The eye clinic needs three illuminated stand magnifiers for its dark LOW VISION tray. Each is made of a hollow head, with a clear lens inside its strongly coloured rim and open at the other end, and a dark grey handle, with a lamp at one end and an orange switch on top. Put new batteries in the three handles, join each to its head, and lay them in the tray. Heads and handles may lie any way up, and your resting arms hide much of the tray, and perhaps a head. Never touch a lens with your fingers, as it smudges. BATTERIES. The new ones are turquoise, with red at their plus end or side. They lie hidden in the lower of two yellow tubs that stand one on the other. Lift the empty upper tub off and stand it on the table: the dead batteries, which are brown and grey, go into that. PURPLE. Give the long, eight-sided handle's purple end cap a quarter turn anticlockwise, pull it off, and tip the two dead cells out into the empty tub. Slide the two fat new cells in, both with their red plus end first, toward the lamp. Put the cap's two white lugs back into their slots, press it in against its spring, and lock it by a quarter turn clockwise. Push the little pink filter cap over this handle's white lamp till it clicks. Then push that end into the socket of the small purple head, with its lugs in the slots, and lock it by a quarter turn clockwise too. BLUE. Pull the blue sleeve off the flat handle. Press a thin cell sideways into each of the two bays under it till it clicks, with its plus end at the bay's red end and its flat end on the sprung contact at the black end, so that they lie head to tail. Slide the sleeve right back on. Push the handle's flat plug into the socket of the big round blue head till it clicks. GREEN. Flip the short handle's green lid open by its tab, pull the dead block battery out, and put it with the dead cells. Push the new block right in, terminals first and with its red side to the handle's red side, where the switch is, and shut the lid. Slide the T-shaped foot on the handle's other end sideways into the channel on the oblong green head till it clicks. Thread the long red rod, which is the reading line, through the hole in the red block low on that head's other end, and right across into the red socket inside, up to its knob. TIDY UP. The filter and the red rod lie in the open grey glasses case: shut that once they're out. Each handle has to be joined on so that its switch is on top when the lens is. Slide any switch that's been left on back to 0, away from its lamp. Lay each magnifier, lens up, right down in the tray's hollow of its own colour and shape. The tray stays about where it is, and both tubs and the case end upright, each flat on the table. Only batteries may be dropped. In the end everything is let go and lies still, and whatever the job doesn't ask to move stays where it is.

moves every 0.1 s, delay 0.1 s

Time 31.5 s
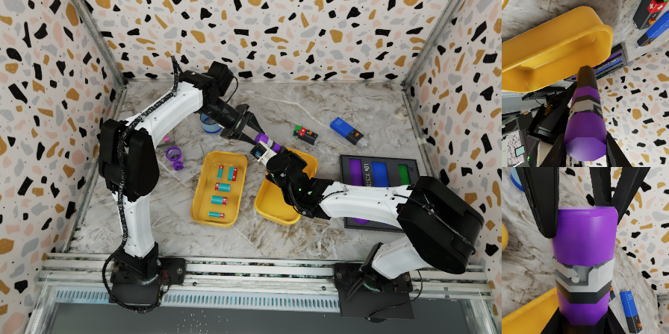C560 R519677366487542590565436540035 L505665369575562479548470583034

R508510499497502495490 L494492502485486501490
R509511498497502494490 L493491502489489501490
R509512498497502494490 L492491502491491500490
R508511499497501495490 L493491501493493500490
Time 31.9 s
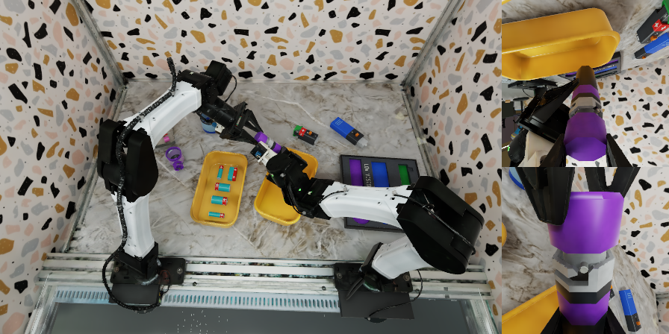C560 R520678365488543589564435540035 L504664369576562480538484591035

R506507500498501496490 L493493500494495500490
R501500502 L491498500496498501490
R498496503501500501490 L490500500498500502490
R494491503502500503490 L486498500499501502490
